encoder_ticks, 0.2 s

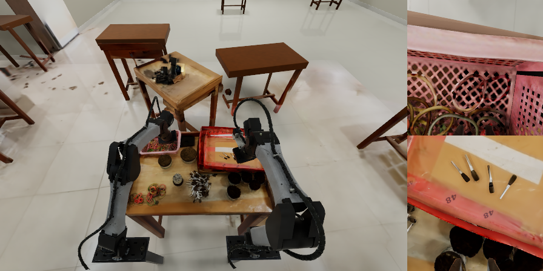R joints 3 83 77 -63 -6 -14, 321 -237 186, 34 12 -93, 31 -95 -1, 22. L joints -16 137 118 -51 0 -24, 525 118 46, 32 -9 -94, 12 -98 14, 19. Camera -81 -69 816, 65 -1 -76, -1 -100 0
2077,2993,2919,1327,1981,1887,22,1864,3611,3394,1464,2046,1774,19

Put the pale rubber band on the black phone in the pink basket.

2077,2993,2919,1327,1981,1887,22,1858,3587,3414,1421,2035,1771,24
